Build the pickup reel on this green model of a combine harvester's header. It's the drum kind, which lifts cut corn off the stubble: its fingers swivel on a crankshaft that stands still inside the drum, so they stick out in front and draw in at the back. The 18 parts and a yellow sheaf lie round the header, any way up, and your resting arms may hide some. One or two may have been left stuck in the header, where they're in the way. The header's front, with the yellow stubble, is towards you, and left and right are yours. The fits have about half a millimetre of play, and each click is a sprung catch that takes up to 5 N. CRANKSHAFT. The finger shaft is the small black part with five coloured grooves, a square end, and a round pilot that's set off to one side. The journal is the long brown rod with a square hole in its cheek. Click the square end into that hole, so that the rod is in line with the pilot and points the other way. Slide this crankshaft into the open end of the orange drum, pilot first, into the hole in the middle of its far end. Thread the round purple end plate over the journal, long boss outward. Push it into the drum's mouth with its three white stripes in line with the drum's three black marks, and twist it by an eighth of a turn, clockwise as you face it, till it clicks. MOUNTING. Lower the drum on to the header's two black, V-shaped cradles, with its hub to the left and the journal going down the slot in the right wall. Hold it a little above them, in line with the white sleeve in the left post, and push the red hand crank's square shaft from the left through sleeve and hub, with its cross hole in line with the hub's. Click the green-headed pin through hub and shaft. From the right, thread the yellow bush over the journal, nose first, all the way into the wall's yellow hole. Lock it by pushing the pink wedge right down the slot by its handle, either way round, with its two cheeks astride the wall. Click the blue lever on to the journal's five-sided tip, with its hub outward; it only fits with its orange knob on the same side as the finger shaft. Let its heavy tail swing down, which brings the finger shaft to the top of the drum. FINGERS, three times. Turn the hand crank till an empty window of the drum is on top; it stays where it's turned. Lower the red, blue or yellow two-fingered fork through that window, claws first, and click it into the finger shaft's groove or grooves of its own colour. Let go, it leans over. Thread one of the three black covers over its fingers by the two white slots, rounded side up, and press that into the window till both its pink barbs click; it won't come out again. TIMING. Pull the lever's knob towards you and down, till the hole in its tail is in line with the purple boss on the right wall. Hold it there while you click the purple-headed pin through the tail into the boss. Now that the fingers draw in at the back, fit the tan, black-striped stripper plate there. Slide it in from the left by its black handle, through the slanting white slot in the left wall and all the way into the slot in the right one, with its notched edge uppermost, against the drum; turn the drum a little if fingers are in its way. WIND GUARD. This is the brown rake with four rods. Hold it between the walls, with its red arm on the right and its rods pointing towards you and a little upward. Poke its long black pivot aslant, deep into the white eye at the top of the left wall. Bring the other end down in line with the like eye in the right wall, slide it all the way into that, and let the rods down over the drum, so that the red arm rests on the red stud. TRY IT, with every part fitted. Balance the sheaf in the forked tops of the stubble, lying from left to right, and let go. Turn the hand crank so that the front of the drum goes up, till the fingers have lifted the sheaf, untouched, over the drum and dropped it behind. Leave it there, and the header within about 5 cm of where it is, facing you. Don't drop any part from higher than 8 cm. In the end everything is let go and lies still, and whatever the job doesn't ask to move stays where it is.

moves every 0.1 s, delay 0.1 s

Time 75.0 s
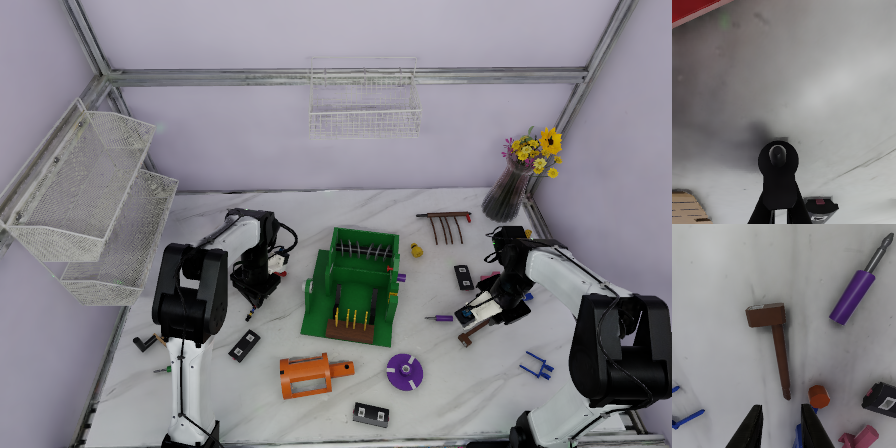C551 R587711347496600499458500591025 L452718360491597479586497449009

R505501508
R504501506
R503500504
R501500502
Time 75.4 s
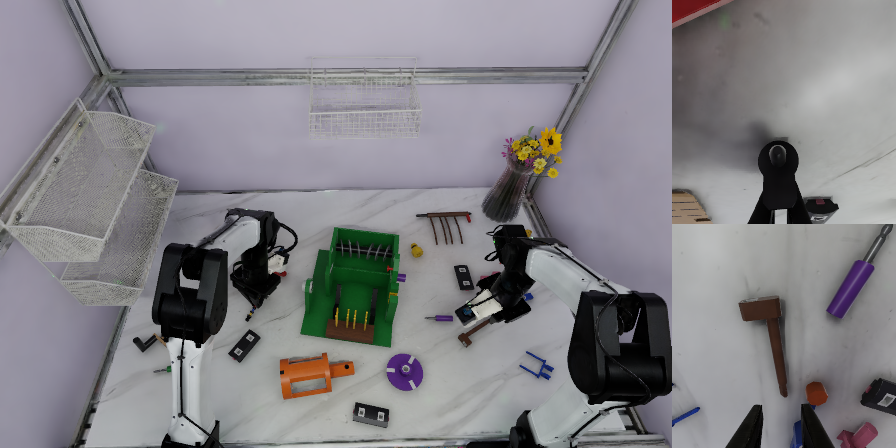C551 R588711349497600499458499591025 L452718360491597479586497449009

hold
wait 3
R500509498498502499500
R500516497498503499500
R500516496498503499500
